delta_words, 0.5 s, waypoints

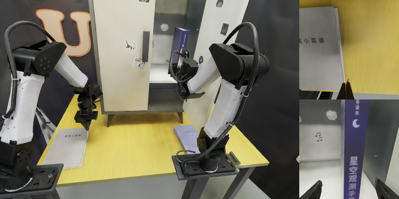R 176 243 782, 5 -16 99, 100 -3 -6, 76. L -285 560 599, -6 100 -3, 99 7 14, 0. Camera 683, 4 52 85, 100 -7 0

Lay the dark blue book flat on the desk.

R right 1 up 13 away 80 tipaway 2 tipleft 1 close 1 L right 0 tipaway 0
